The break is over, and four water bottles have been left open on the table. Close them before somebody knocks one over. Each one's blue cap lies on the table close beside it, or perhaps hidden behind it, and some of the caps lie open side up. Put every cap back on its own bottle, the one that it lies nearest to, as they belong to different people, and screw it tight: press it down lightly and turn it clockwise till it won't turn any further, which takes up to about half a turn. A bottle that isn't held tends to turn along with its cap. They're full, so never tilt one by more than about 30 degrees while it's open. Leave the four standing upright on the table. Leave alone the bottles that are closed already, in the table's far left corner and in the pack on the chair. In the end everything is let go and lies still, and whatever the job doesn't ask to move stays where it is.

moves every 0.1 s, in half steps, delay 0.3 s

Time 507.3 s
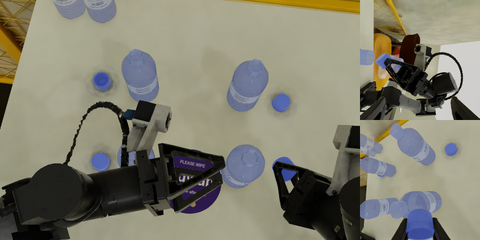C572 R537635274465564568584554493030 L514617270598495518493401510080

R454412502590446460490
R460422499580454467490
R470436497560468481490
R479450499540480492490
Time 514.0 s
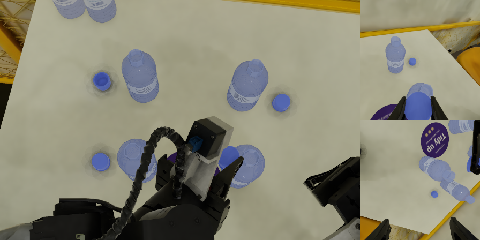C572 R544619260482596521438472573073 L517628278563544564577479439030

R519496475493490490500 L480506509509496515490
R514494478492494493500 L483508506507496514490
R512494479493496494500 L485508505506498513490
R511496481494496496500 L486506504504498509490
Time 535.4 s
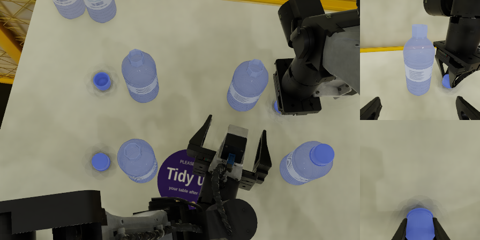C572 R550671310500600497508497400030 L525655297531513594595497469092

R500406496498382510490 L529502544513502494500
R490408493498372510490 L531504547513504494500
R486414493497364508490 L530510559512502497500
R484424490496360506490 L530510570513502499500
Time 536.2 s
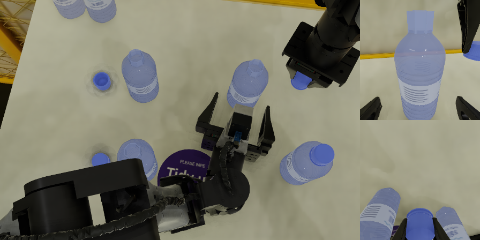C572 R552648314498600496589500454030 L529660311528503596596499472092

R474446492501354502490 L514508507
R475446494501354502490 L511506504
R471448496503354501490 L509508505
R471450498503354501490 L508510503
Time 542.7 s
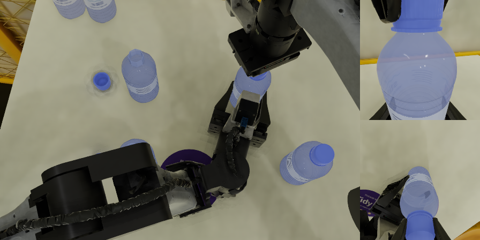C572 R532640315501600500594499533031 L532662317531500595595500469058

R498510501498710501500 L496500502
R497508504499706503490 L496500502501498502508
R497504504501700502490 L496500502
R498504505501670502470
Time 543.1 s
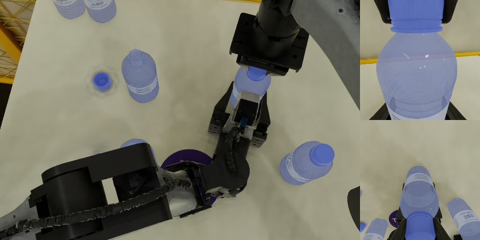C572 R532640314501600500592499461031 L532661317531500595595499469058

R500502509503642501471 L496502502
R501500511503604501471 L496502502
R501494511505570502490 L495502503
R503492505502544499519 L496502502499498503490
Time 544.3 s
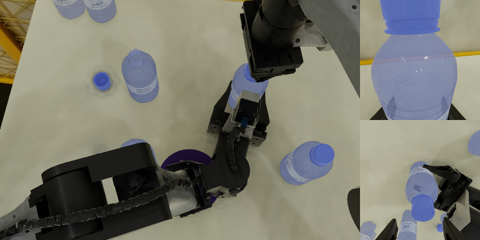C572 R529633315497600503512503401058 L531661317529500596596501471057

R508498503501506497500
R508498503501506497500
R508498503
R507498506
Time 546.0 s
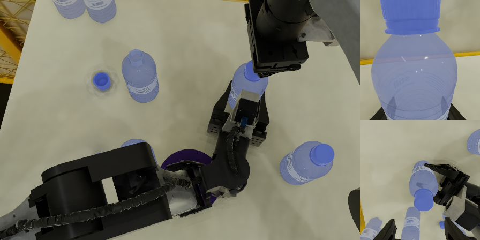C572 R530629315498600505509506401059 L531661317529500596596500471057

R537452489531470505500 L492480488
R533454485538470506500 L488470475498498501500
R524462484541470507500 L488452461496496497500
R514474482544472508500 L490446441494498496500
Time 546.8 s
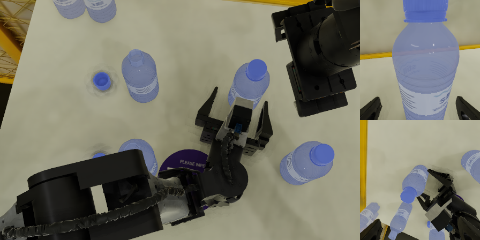C572 R539621304492597524526525407092 L528662311530506595595502469092

R491478486555476514500 L456448485461498487500
R489480485557476513500 L455450494453498485500
R485478487559474512500 L448458502448496487500
R481478487560474510500 L444466513441490488500
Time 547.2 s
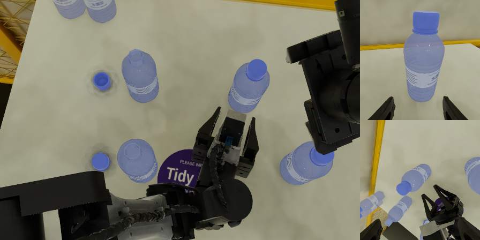C572 R541620296485589543533545417092 L524657302534518592594494467060

R477476489561476507500 L442474514438488491500
R472482493560476501500 L445472515438486489500
R471486494559480494500 L445464515438484489500
R462498498557480484500 L440462513436480490500
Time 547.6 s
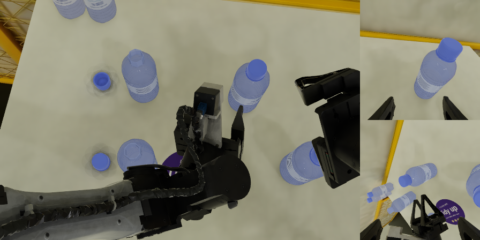C572 R543620289477576561537565434092 L517648304534538586594477474060

R451506499555482476500 L436460510436478490500
R436514501552482469500 L428466501438476491500
R431516499550484465500 L421472493438474491500
R427518499551488463500 L416480480440472490500
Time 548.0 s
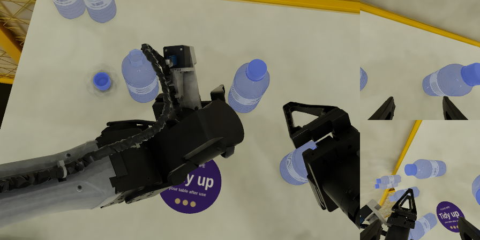C572 R538623284471561573547576455092 L509644309529561574593464493060

R426520497551490463500 L413482470442470490500
R423530492548492460500 L412490458446468488500
R424530489547494458500 L413494450448466487500
R422528484548496460500 L415504445452462487500
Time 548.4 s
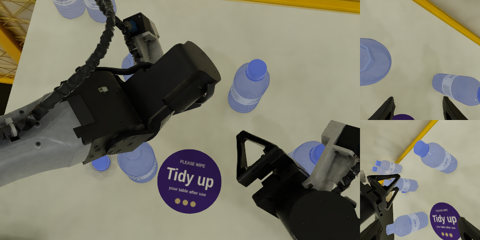C572 R526630279470552580567571479092 L497642311522580556590461521060

R423530481546498461500 L414516439451458490500
R425530478546498461500 L416532429450454492500
R426532475544498462500 L421538426450452492500
R424526474545498464500 L429540425453452493500
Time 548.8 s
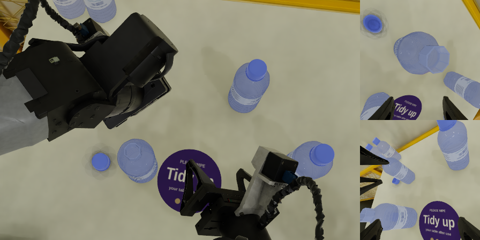C572 R511641274475546585586551497092 L484642306519591537580464549060

R419520474545498468500 L434538425455452494500
R421518473542498472500 L441534431459454497500
R428522474540500472500 L444534431462456498500
R440522475534500478500 L449528442467462500500
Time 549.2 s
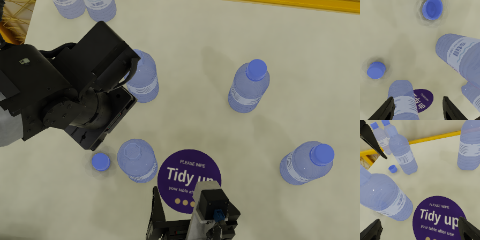C572 R500651269481537591596524510092 L472650296515598516562478575060

R447522476528500480500 L454524449472468502500
R469510486519502489500 L471508467483480501500
R483498492512502497500 L484498479492492502500
R497494499507502501500 L491492486
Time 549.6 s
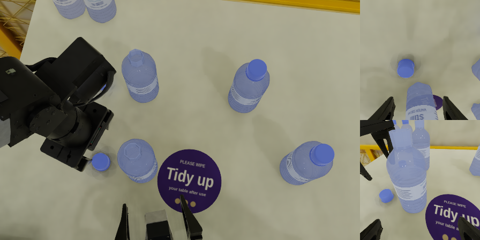C572 R488658264483524596599504517092 L464657288514599500542494590060

R499496498505502502500 L490490489
L489490492
L489492492
L489494492
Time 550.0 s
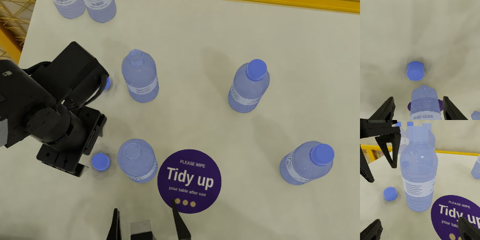C572 R485659263484520597599500516092 L462659285514599496536499593060

L490496493
L494500496
L495500498
L498502501
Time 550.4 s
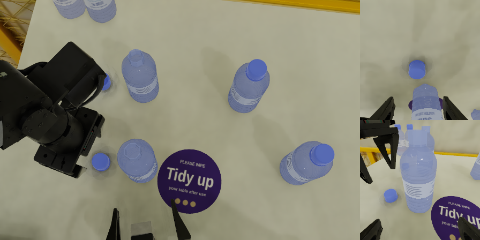C572 R485658263484518597599500516092 L461658285514599495536499593060

hold
hold
hold
hold
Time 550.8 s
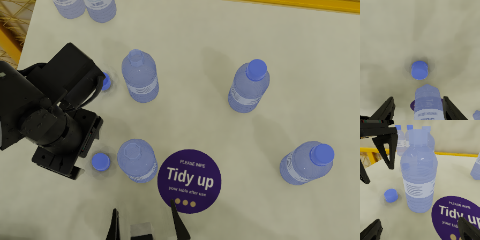C572 R485658263484518597599501516092 L461658284513599495536500593060

hold
L510516507503498496500
L519532511505498496500
L519552509505498496500
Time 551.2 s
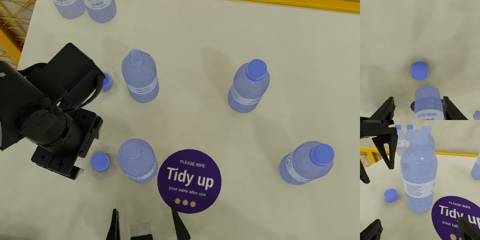C572 R485658263484518597599501516092 L460658284513599495537500593060

L523564507
L519566502501498497500
L519562502499496498500
L518548505
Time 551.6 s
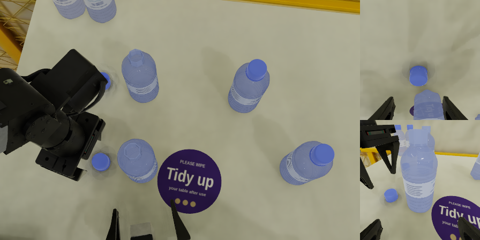C572 R485658263484518597599501516092 L461663284513599496537499593060

L515538504500496500500
L513522505
L511512506
L508508503
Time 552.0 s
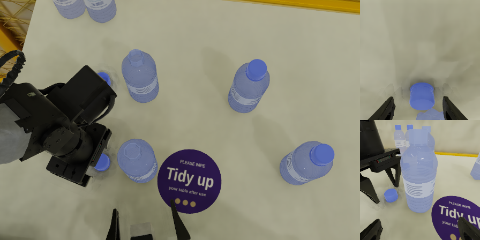C572 R485658263484518597599501516092 L462672283512599495538500593060

L505506502
L504508500
L504506500
L503504501499498498460
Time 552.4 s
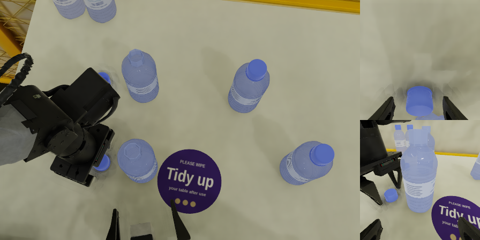C572 R485658263484518597599500516092 L462673283513599495538500593060

L503500501499500498460
L503500501499500498460
L500500500500500500470
L500500500500500500470
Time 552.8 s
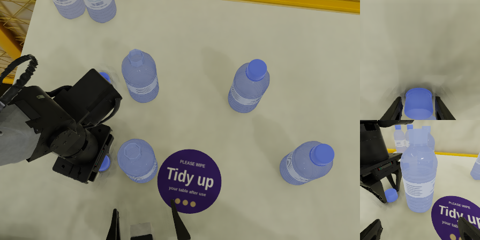C572 R485658263484518597599500516092 L463674283512599495537500593036

L500500500500500500470
R493498508504498503500 L493488494496500502490
R483494517506498508500 L486476489495500504490
R484500527509498509500 L483454488495502504490
R491504537511498508500 L482430491495502503490
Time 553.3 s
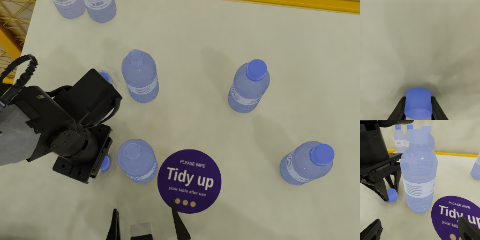C572 R485658263484518597599500516092 L463674283512599495537500593030

R494506549511498506500 L493408499498508501490
R492504554511496506500 L497400504500510500490
R487500566511496508500 L502398499498516501490
R488496574511496508500 L500400496496520502490
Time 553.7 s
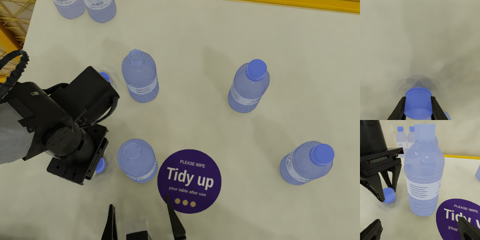C572 R483661266483514598599499517092 L462669282511599493536503593030

R486492569511496508500 L505398491496524502490
R482486559510496511500 L508398489498526501490
R479482536508494512500 L514400487498526501476
R483482521507494510500 L518406483496528502491
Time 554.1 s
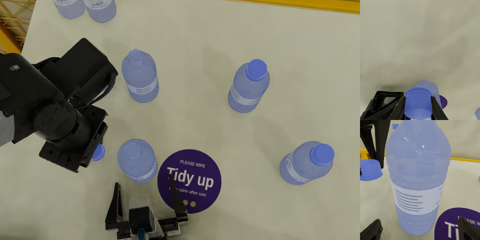C572 R484666276486510598599496515092 L464655285512599494541500591027

R490486511504494509500 L525416482497528504491
R493488508503494507500 L528426480495528504491
R494490507501496506500 L533442476495526504491
R495490509501496506500 L537452476495524504491
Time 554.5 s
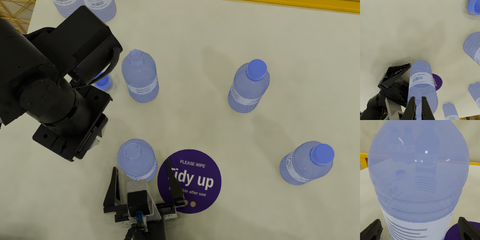C572 R483666282485507599599497515092 L469639287513599496550497586010

R497492508501498506500 L538468473495524504491
R496492506 L541480474495522503491
R497492504502498504460 L524488480495516503491
R496494502501498502460 L508490485496510502491
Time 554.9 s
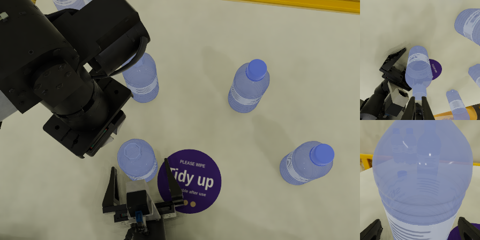C572 R482665282484506599599498516092 L476630285512599494560497580010

R498496501501500502460 L498490492498506501491
R500498500500500500460 L497488493
R500498500500500500460 L499488494
R500498500500500500460 L499488494
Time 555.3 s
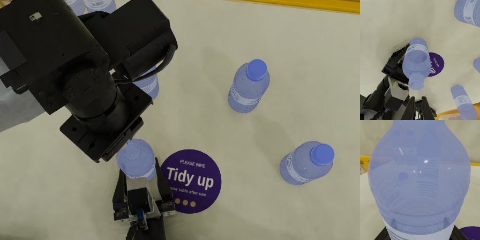C572 R482664283483505598599500517057 L481630283510599492565499576010

L500490496
L500494496
L499496498
hold
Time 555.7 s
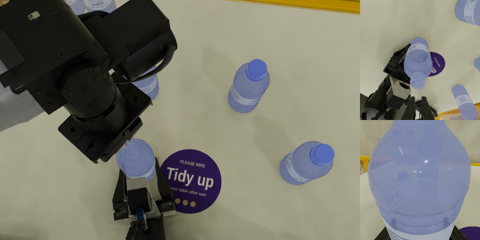C572 R482664283483505598599500517057 L480629282510599492566500575010

hold
hold
hold
L480516527512496497491
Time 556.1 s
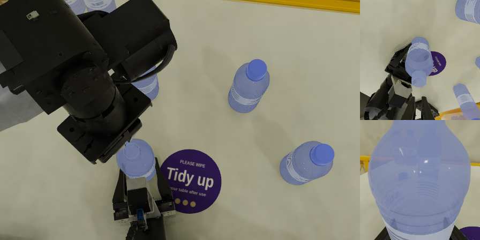C572 R482664283483505598599500517057 L480629282510599491567500574010

L457536555523492493491
L431582559526490499491
L416614561527488505491
L419640540519490513491
L426650526514492516491
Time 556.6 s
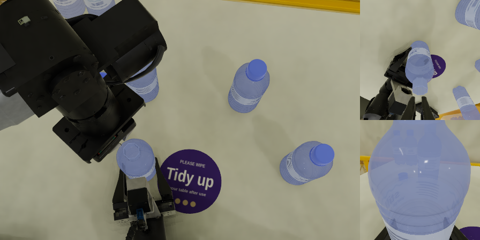C572 R482664283483505598599500517057 L476632284511599494566498576010

L456628523513496509491
L481602525514498502491
L500580529514500498491
L500578524511498499491
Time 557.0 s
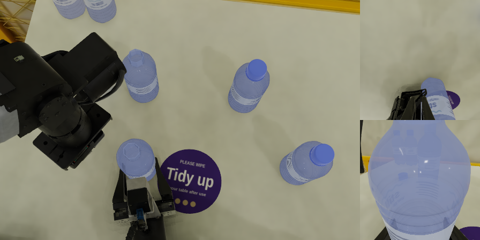C572 R482664283483505598599500517057 L461654285502600496561502579010

L494570516508498503491
L491560513506498504491
L490544511504498505491
L488536508
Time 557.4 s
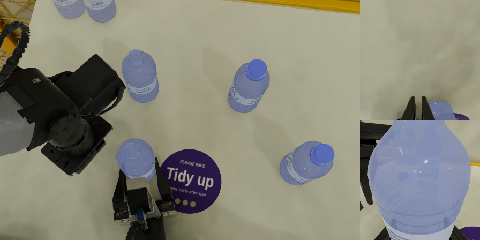C572 R482664283483505598599500517057 L460667286502600499562500579010

L487526506503498505491
L484522503503498505491
L484518503503498505514
L483518501501498506500
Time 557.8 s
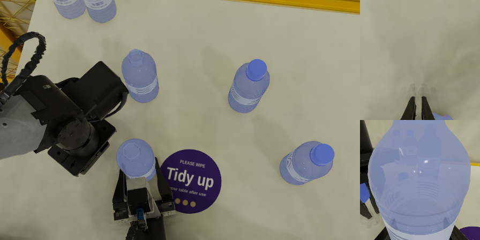C572 R482664283483505598599500517057 L461672287503600500562499579010

L482516500501498506500
L482516500501498506490
L485514501501498506489
L489510501500498504493
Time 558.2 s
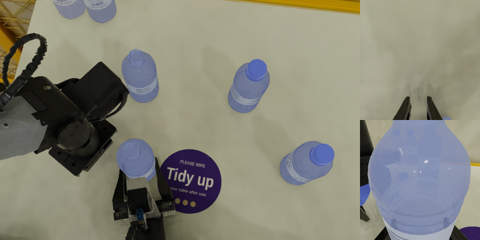C572 R482664283483506598599499517057 L461672287503600500562498579022

L495504503
hold
hold
L499500498500500500505
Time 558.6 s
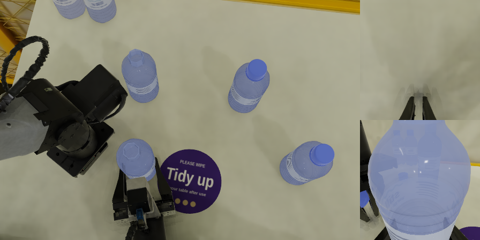C572 R482664283483506598599499517057 L459674287500600500561500579012

L499500498500500500505
hold
hold
hold
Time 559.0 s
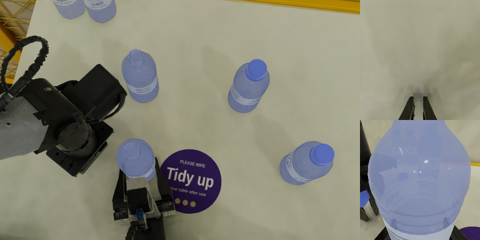C572 R482664283483506598599499517057 L459674287500600500561500579015

hold
L502498499500500500505
L502498499500500500505
hold
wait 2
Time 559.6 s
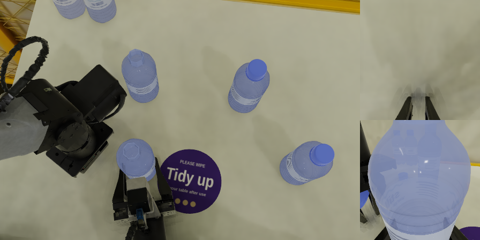C572 R482664283483506598599499517057 L459674287500600500561500579019

hold
L501498502500500500506
L501498502500500500506
hold
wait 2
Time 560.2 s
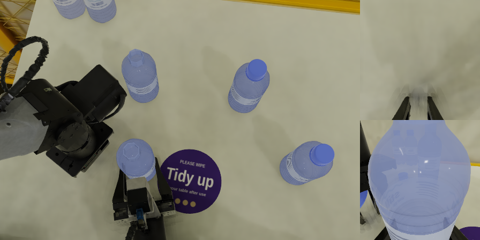C572 R482664283483506598599499517057 L459674287500600500561500579024

hold
hold
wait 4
L500500500500500500507
L500500500500500500507
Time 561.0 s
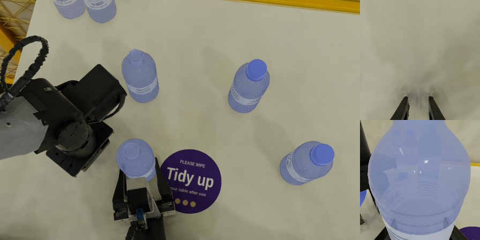C572 R482664283483506598599499517057 L459674287500600500561500579026

hold
hold
hold
hold
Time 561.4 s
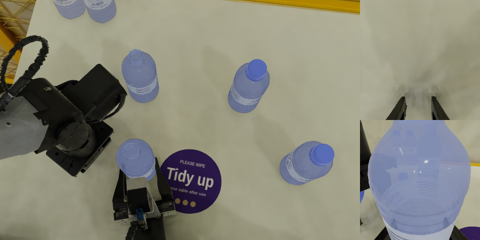C572 R482664283483506598599499517057 L459674287500600500561500579033

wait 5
L500500500500500500509
L500502500500500500509
L500500500500500500505
hold
hold
hold
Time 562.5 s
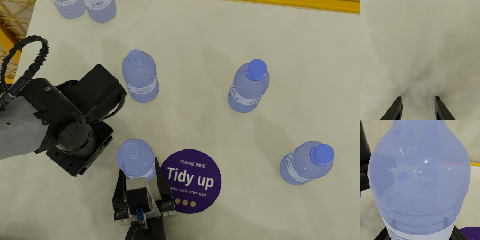C572 R482664283483506598599499517057 L459674287500600500561500579041

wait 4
L486496498498480501500
L471492498496460502500
L454490497489444505500
L443488496484436508500
L449488491470444512500
L464484488459456512500
